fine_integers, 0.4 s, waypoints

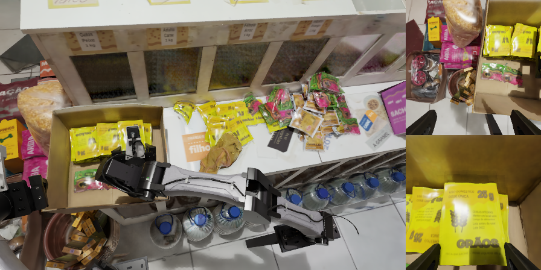R 349 202 101, 84 6 -54, 0 -99 -11, 75. L 221 430 257, 56 2 -83, 5 -100 1, 90. Camera 19 134 815, 42 -19 -89, -21 -97 11
34883,20227,10112,-26764,863,-14523,7484,22071,43011,25671,-29942,-801,-9183,8978

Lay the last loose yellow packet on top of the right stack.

35273,19385,8276,-27066,1057,-15055,7011,22052,42991,25653,-29953,-800,-9174,9054
